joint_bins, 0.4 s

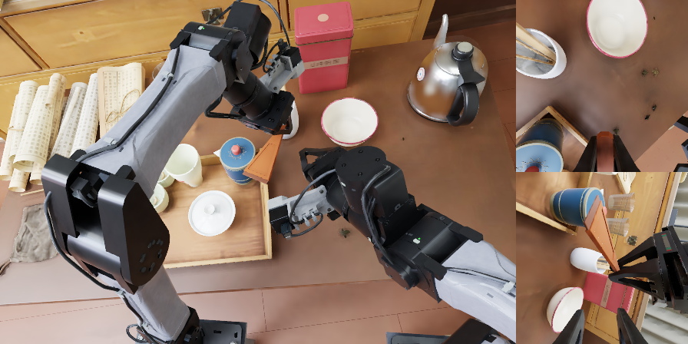R joints 41 65 37 1 6 -90, 282 6 188, 72 52 -46, 35 30 89, 33. L joints -18 106 98 -67 19 8, 365 55 170, 11 -37 -92, -49 -83 28, 15. Camera 5 -4 714, 44 16 -89, 7 -99 -15

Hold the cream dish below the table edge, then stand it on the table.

88 170 191 47 110 151 95 144 105 116 132 124 135 0
